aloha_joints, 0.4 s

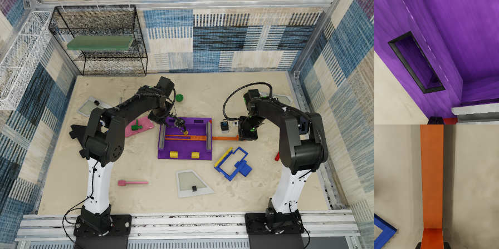R joints 7 111 72 -49 -10 -81, 345 -234 27, -1 17 -98, 100 -4 -1, 14. L joints -26 127 100 -48 -7 95, 445 110 44, 26 -1 -97, -84 49 -23, 0. Camera -102 -11 898, 51 1 -86, -1 -100 -2
[-0.454, 2.219, 1.744, -0.837, -0.117, 1.650, 0.00, 0.117, 1.937, 1.263, -0.864, -0.176, -1.409, 0.15]

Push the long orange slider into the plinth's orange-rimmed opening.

[-0.453, 2.235, 1.744, -0.855, -0.107, 1.648, 0.00, 0.213, 1.952, 1.290, -0.860, -0.145, -1.303, 0.12]
